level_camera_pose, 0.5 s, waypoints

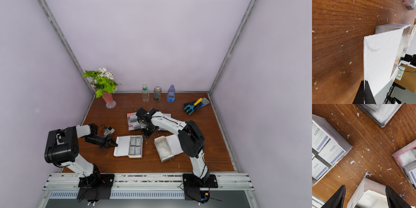R -42 794 387, -7 100 5, 67 1 74, 64. L -278 841 326, 77 64 -1, 64 -77 1, 1. Camera 889, 0 77 64, 100 0 0
R489698347493600505567501574064 L431710332577564499564423501001

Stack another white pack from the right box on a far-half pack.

R512696375495598518598501520064 L431710332577564499564423501000
